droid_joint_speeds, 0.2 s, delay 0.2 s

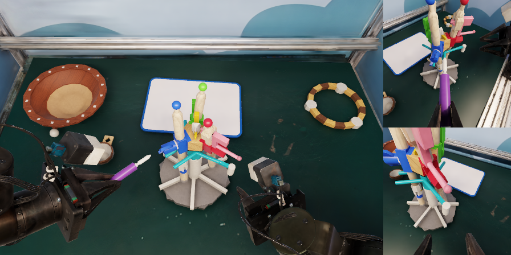R joints 67 45 34 -24 38 18, 197 -110 194, 82 34 -47, 43 -90 9, 39. L joints -30 39 51 -44 20 7, 179 137 268, 52 -69 -50, -77 -63 8, 12. Camera 4 10 703, 54 -1 -84, -1 -100 1

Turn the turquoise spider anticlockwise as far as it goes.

[-0.03, 0.17, 0.00, 0.07, -0.04, 0.09, 0.59, 0.00, 0.00, 0.00, 0.00, 0.00, 0.00, 1.00]
